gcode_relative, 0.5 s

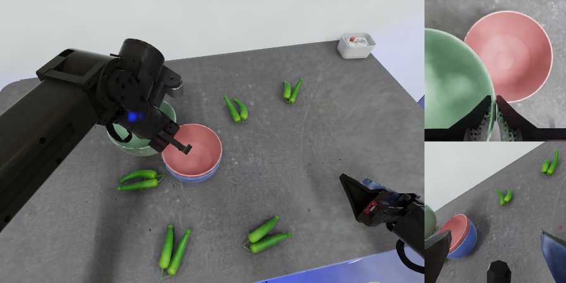R 227 -254 201, 93 26 -26, 6 -81 -59, 88. L 398 74 186, 30 -24 -93, -74 -66 -7, 4. Camera 75 35 607, 57 -11 -81, -18 -98 0

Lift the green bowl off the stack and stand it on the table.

T2 G91 G1 X22.4 Y54.1 Z-16.3 A0.7 B0.1 C7.6 S0.0
